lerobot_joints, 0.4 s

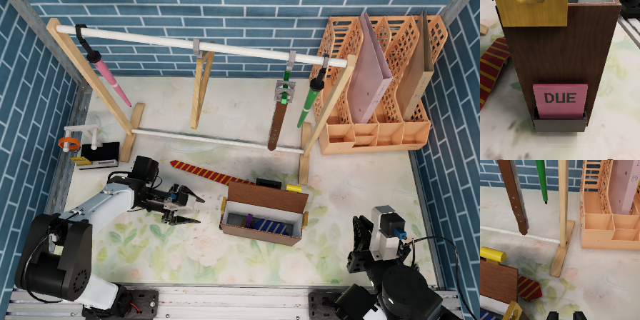R joints 42 26 54 -57 30 16, 174 -260 311, 90 13 -41, 14 -99 -1, 10. L joints -11 101 49 -34 67 85, 242 100 91, -14 -91 -39, -99 16 -1, 57. Camera 53 -17 922, 38 0 -92, 1 -100 0
{"right_j1.pos": 42.4, "right_j2.pos": 25.9, "right_j3.pos": 54.2, "right_j4.pos": -57.3, "right_j5.pos": 29.8, "right_j6.pos": 16.3, "right_grip.pos": 11, "left_j1.pos": -10.6, "left_j2.pos": 100.6, "left_j3.pos": 48.5, "left_j4.pos": -33.8, "left_j5.pos": 67.4, "left_j6.pos": 85.2, "left_grip.pos": 62}

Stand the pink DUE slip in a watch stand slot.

{"right_j1.pos": 42.4, "right_j2.pos": 25.9, "right_j3.pos": 54.2, "right_j4.pos": -57.3, "right_j5.pos": 29.8, "right_j6.pos": 16.3, "right_grip.pos": 10, "left_j1.pos": -20.0, "left_j2.pos": 105.2, "left_j3.pos": 37.0, "left_j4.pos": 11.1, "left_j5.pos": 68.7, "left_j6.pos": 54.7, "left_grip.pos": 62}
